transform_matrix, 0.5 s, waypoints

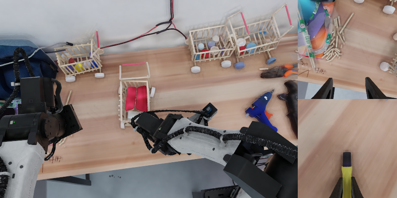R 217 -135 19, 32 -50 -81, -83 -56 2, 14. L 250 221 130, 29 -1 -96, 29 -95 10, 52. Camera 53 24 816, 33 -4 -94, -13 -99 0
right matrix: 0.459 -0.829 0.320 0.217 -0.663 -0.559 -0.498 -0.135 0.592 0.017 -0.806 0.019; gripper: 0.014
left matrix: 0.913 0.291 0.286 0.250 0.306 -0.952 -0.009 0.221 0.270 0.096 -0.958 0.130; gripper: 0.052

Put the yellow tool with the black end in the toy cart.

right matrix: 0.630 -0.559 0.540 0.244 -0.510 -0.821 -0.255 -0.078 0.586 -0.115 -0.802 0.119; gripper: 0.009
left matrix: 0.912 0.294 0.287 0.249 0.309 -0.951 -0.007 0.221 0.271 0.095 -0.958 0.130; gripper: 0.053
